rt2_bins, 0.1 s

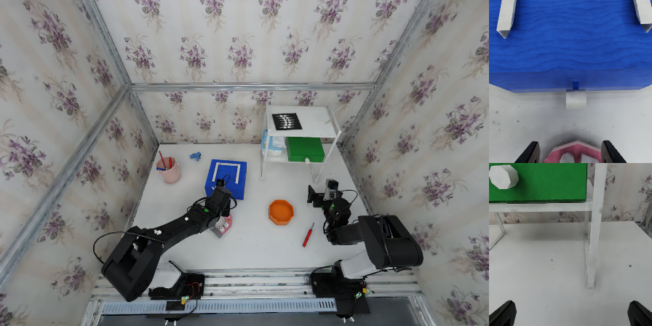R 363 -299 114, 98 1 -18, 0 -100 -4, 93. L 308 155 81, 67 -6 -74, -13 -99 -4, 50. Camera -119 65 882, 63 -2 -77, -1 -100 1

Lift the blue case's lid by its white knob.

0 128 128 128 128 128 128 0 128 128 128 128 128 128 119
